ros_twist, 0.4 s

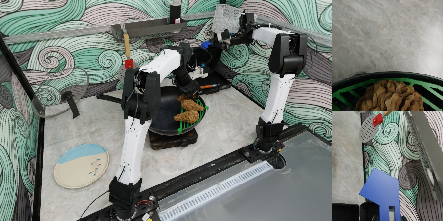R 461 -305 320, 59 77 -26, 56 -16 82, 17. L 292 -102 181, 4 -46 -89, -100 -8 -1, 67. Camera -291 292 665, 70 -32 -64, -42 -91 -1

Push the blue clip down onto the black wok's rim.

right_twist: {linear: {x: 0.000, y: 0.000, z: 0.000}, angular: {x: 0.00, y: 0.00, z: 0.00}}
right_gripper: {position: 0.000}
left_twist: {linear: {x: -0.003, y: 0.060, z: 0.092}, angular: {x: -0.09, y: 0.04, z: 0.31}}
left_gripper: {position: 0.066}
